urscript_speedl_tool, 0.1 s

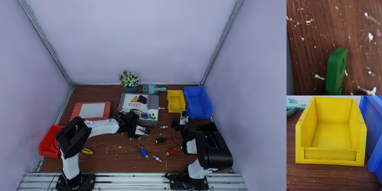R 244 801 473, 1 31 95, 100 -3 0, 91. L -29 857 395, 48 86 17, -21 30 -93, 41. Camera 877, -1 77 64, 100 1 0

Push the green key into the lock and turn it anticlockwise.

speedl(in_tool([0.000, 0.000, 0.000, 0.00, 0.00, 0.00]), a=5) # right
rq_move(0) # right
speedl(in_tool([0.000, 0.000, 0.000, 0.01, 0.02, 0.02]), a=5) # left
rq_move(157) # left
